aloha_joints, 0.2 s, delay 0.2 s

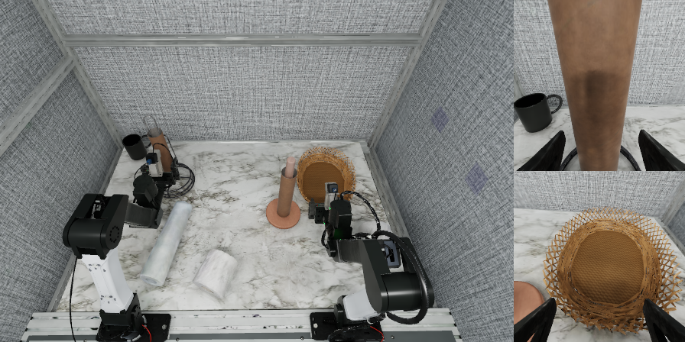R joints 3 85 20 42 5 -1, 378 -298 83, 91 -4 -41, -1 -100 6, 91. L joints -2 114 45 69 -2 0, 514 287 154, 100 -2 1, -2 -100 0, 76. Camera -120 -50 882, 62 0 -78, -1 -100 0
[-0.036, 1.986, 0.789, 1.211, -0.031, 0.006, 0.84, 0.053, 1.489, 0.354, 0.729, 0.084, -0.022, 1.00]

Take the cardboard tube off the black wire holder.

[-0.029, 2.022, 0.854, 1.153, -0.024, 0.006, 0.83, 0.053, 1.489, 0.354, 0.729, 0.084, -0.022, 1.00]
